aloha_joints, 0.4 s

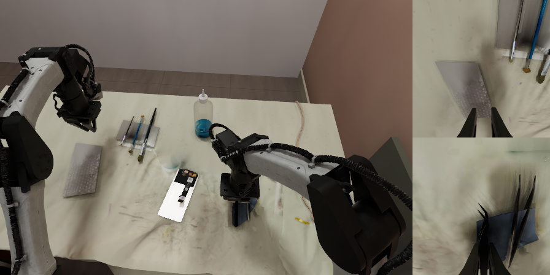R joints 36 117 80 -54 -1 36, 295 -91 26, -3 0 -100, 0 -100 0, 11. L joints 7 134 131 -87 0 9, 446 366 124, -1 0 -100, -3 -100 0, 18. Camera -5 -27 716, 60 5 -80, 8 -100 0
[0.126, 2.340, 2.280, -1.519, 0.000, 0.158, 0.19, 0.633, 2.037, 1.400, -0.947, -0.017, 0.632, 0.12]

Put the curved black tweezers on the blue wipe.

[0.126, 2.340, 2.280, -1.519, 0.000, 0.158, 0.19, 0.625, 1.800, 1.365, -0.998, -0.014, 0.633, 0.26]
